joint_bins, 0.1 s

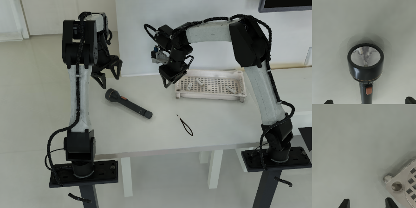R joints 42 121 99 -54 1 3, 351 -3 89, 21 15 -97, 62 -78 1, 36. L joints -8 124 105 -79 12 -55, 381 225 92, -15 -19 -97, 75 -66 1, 71. Camera -741 151 876, 77 -7 -63, -9 -100 0

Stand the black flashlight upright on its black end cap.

132 131 133 125 127 129 100 128 128 128 128 128 128 194
